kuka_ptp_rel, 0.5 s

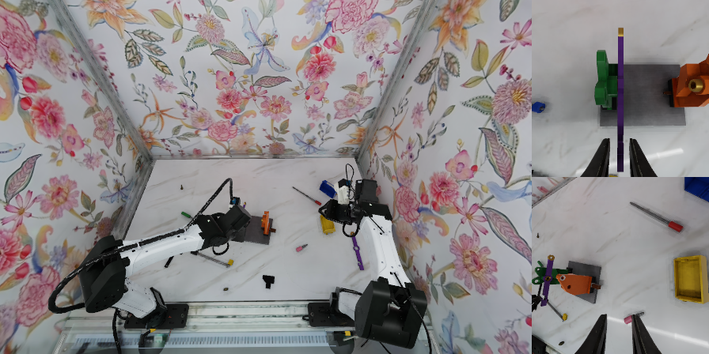R joints -12 71 57 -49 -32 4, 300 -277 190, 50 43 -75, 0 -87 -50, 24. L joints -53 90 62 -35 -21 -38, 271 48 123, 54 -12 -83, -19 -98 2, 19. Camera -120 -61 901, 64 0 -77, -1 -100 0

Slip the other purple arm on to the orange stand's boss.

R: PTP_REL {A1 -3.44, A2 5.81, A3 1.58, A4 -2.12, A5 6.89, A6 -7.02}
R: GRIP(39.5)
L: PTP_REL {A1 -1.35, A2 -2.67, A3 9.35, A4 -9.11, A5 1.50, A6 -3.78}
L: GRIP(20.2)
